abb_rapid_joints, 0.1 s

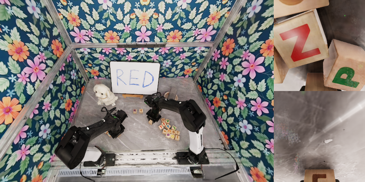R joints 38 117 79 -55 -12 78, 257 -58 22, -19 13 -97, -64 -76 2, 29. L joints -33 79 37 -47 0 -75, 162 199 24, -2 1 -100, 67 -74 -2, 29. Camera -100 61 875, 62 -1 -79, -2 -100 0
T_ROB_R: MoveAbsJ [37.9,116.8,78.7,-55.0,-12.5,78.4], vmax, fine, tool0;
T_ROB_R: g_MoveTo 28.9;
T_ROB_L: MoveAbsJ [-33.0,78.6,36.9,-47.5,0.3,-75.5], vmax, fine, tool0;
T_ROB_L: g_MoveTo 29.0;

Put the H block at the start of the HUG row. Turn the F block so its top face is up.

T_ROB_R: MoveAbsJ [37.9,115.0,81.1,-59.1,-12.5,78.4], vmax, fine, tool0;
T_ROB_R: g_MoveTo 0.0;
T_ROB_L: MoveAbsJ [-33.0,75.8,41.0,-54.6,0.3,-75.4], vmax, fine, tool0;
T_ROB_L: g_MoveTo 0.0;
